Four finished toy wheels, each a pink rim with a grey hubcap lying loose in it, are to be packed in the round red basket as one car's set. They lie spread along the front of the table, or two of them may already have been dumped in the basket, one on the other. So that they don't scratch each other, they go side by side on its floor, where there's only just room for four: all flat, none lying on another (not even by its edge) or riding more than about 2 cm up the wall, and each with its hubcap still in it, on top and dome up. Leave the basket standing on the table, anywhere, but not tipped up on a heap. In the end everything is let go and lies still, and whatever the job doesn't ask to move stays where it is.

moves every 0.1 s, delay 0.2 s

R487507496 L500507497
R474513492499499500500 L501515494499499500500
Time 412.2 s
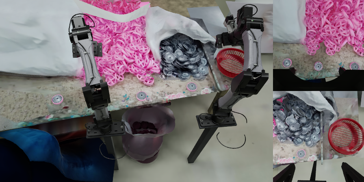C554 R615690464495587550599498513092 L440690447494587549600503507092

R476510492 L501513494
R476505492502502499500 L501510493501498501500
R476504492504504499500 L500508493503498501500
R468509490503503499500 L501514490502498501500
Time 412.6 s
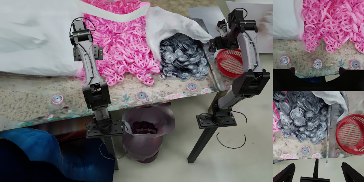C554 R607696461492589544598500518092 L440696445495590544600502507092

R479505493503504500500 L501509493503498501500
R481504495504506500500 L500509494503497501500
R478506495504506499500 L499511494503497501500
R469510491504504499500 L500517491502497500500
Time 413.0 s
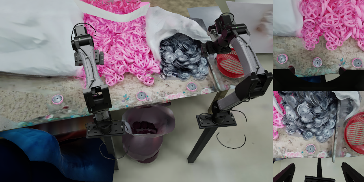C554 R597700458492590542598500520092 L441702442495590542600502508092

R479505495504505500500 L500511494503497500500
R481504496505507500500 L500511494503497501500
R478505496505507500500 L499512494503497501500
R469510492503505500500 L499518491502496501500
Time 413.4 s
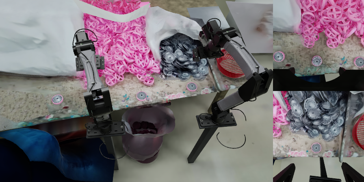C554 R587705454492591540598499521092 L441708439495591540600501509092

R479507496503505501500 L499511494503497501500
R480509499503506500500 L499512495503497501500
R476513498502506499500 L499513495503496501500
R466517495501504499500 L499519491501496500500
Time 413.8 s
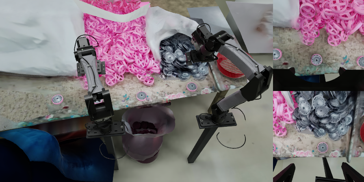C554 R578708451492591541598499521092 L442715436495592539599501511092

R476512498501505499500 L499512494502497500500
R477512499502506500500 L498512495502497501495
R475512498503505500500 L499514494503496501495
R467516494502504499500 L499520491502496500500
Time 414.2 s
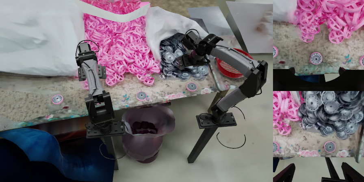C554 R568713448493592539598499522092 L442721433495593537599501512091

R476513497502504499500 L499513493502496500500
R476513498502505499500 L498512495502496500500
R474512497502505500500 L497514495502496501500
R466516494501503499500 L498521491501495500500
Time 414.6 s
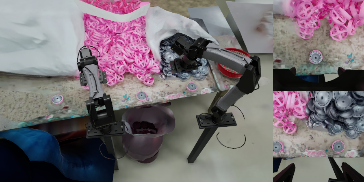C554 R559718445493592537598499522092 L443728430495594535599500514088

R474511497502503499500 L497514493502496501500
R473508499503503500495 L497513494502496501500
R469504499504504502495 L496515495502495501500
R461507497503503502500 L497521491501495500500
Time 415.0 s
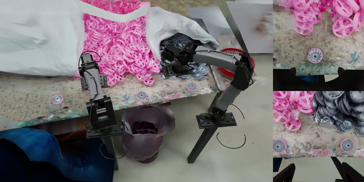C554 R550725441495594534597497522091 L443734428495594533599500515088

R470504499503503502500 L497515494501495500500
R471505499503503501500 L496514497502496501500
R468505497503503501500 L495516501503496501500
R460509495503502501500 L495523499502496501500
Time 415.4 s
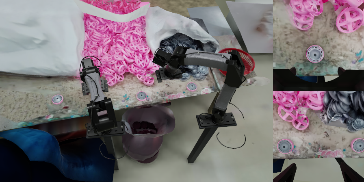C554 R540730438495594533598497522088 L443741425495595531598500517088

R470507497503502501500 L495516500502496501500
R472507497503502501500 L494513505503497501500
R469506497502502501500 L493513509504497501500
R460510494 L493519509503497501500
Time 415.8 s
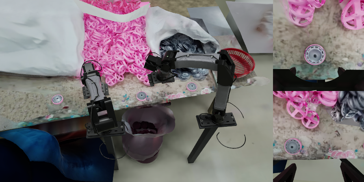C554 R531735435495595532597497523088 L443748424495595529598500519088

R470508496 L495515507502497500500
R474514497 L495511508502498500500
R474517500502502500500 L495508508502498501500
R469521500 L495509507502498501500
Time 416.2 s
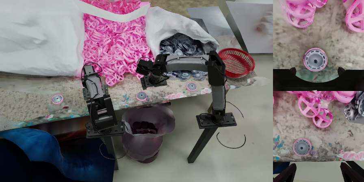C554 R521739433495595531597498523088 L442753425494595530598500519088

R474518500 L496508505
R481516501 L497505503
R485512504 L497502502
R486513505 L498502500
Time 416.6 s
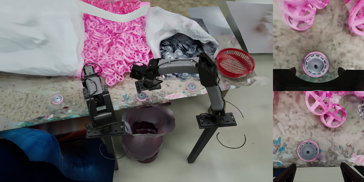C554 R514747432496595531597497523088 L442755427494595531598500519088

R487513505 L498502499
R489511504 L498503499
R490509504 L498502499
R491508504 L499502498
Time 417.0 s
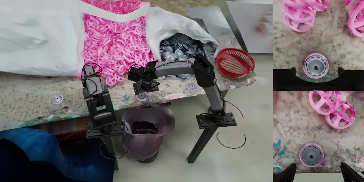C554 R511752433495595531597498522088 L441755428493595532598500519088

R492508504 L499502498
R492508503 L499502498
R492507503 L499503498
R494505503 L499503498
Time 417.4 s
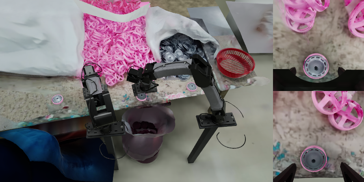C554 R509754433495595531597498522088 L441755428493594532598500519088

R495502503 L499502498
R496500502 L499502498
R496499502 L499502499
R497499502 L499502498
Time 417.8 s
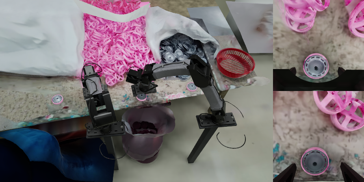C554 R508756433494595531598499522088 L441755428493594532598500519088

R497499502 L499502498
R497500502 L499502498
R497500502 L499502498
R497499502 L499502498
R497499502 L499502499
R497500502
R497500502
R497500502
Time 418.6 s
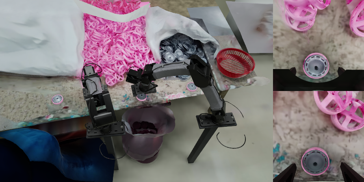C554 R508756433494595531598499522088 L441756427493595531598500520088

R495508500501500499500 L499509499
R494516498 L498518498
R493520495 L498520498
R493519493 L497516500
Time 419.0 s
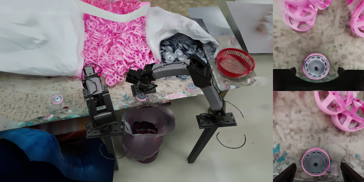C554 R508757433494595531598499522088 L441757427493595532598500521088

R496516494 L496509504
R500514497 L497506505
R502512499 L498505504
R505512500 L499504503
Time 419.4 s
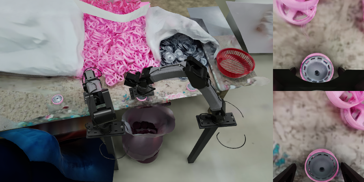C554 R505761432493595531597500523088 L441763426493595530598500522088

R506511499 L499502502
R507511499500501497500 L500502500
R507510499500501497467 L500503499500501499466
R507510499500501497467 L500503499499501499466
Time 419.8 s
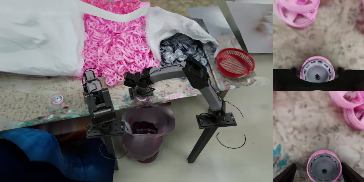C554 R504762432492594532597501523088 L440763427492594532598500522088

R507509499500501497483 L500502498499501500483
R507509499500501497491 L501502498499501500491
R507509499500501497491 L501502497498501500491
R507509499500501497491 L501502497498501500491
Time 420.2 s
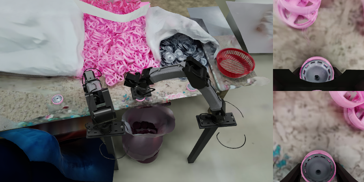C554 R504762432492594532597501523064 L440763427492594533597500523064

R507509499500501497490 L501502497
R507508499500501497490 L501502497
R507492499500501497490 L501493497
R507475499499501496490 L501483497
R513453501500502497490 L502467497
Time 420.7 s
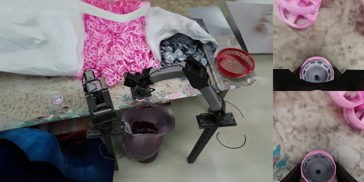C554 R504762432492594532597501522064 L440763427492594533597500523064

R517432504500503497490 L502451500
R528433509500505499490 L506447503502502500490
R538436513501507500490 L512454499500503499490
R547443517501508501490 L518464495498504498490
